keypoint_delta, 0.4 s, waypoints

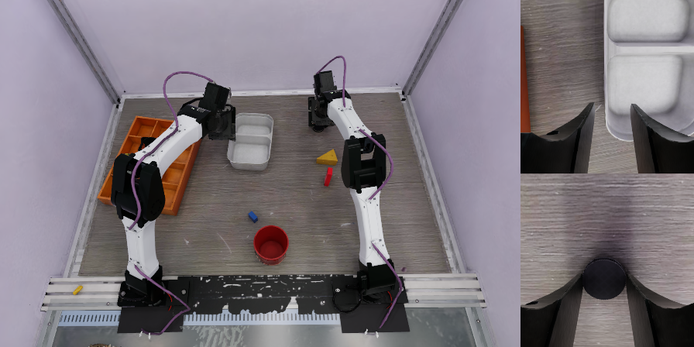R 181 932 726, -1 86 51, 100 0 3, 43. L -141 839 615, 14 81 57, 99 -11 -10, 36. Camera 952, -3 87 49, 100 4 0

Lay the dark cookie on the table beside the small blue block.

R481461473544504493458505490 L500500500505499500496500501
